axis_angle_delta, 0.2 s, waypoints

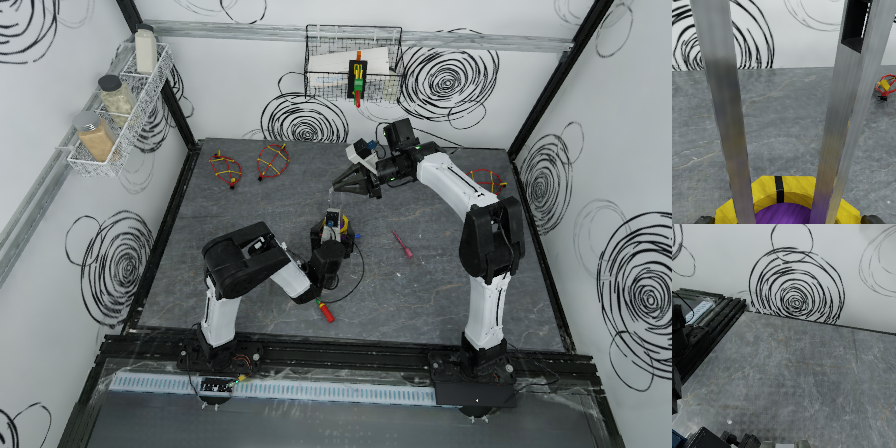R 346 35 271, -27 94 -22, 96 27 -1, 11. L 341 38 112, 98 -10 -17, -10 -99 2, 66. Camera -197 24 930, 55 1 -84, 4 -100 1

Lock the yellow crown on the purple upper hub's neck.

right position: 0.2 0.0 -0.6; rotation: -0.83 -0.16 -0.53 1.9; gripper: 0.0
left position: 0.1 0.2 0.0; rotation: 0.08 0.28 -0.96 2.5; gripper: 2.6
